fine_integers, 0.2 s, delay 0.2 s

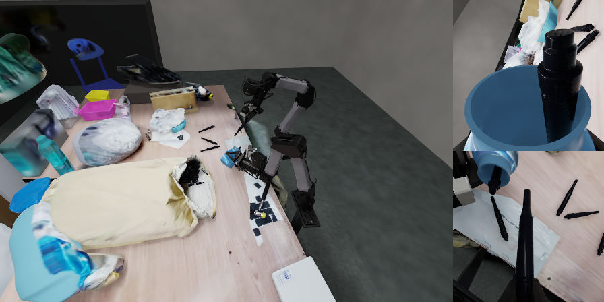R 241 -212 258, 38 10 -92, 70 -68 22, 15. L 352 -65 110, 73 -68 -4, -31 -28 -91, 83. Camera 461 783 954, -7 -73 -68, -100 9 0
24144,-21162,25796,27487,12272,6108,1453,35190,-6467,10962,-12266,16962,-19738,8318

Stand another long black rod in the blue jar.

24209,-18135,27037,26911,13738,4614,0,35198,-6464,10965,-12250,16952,-19729,4192
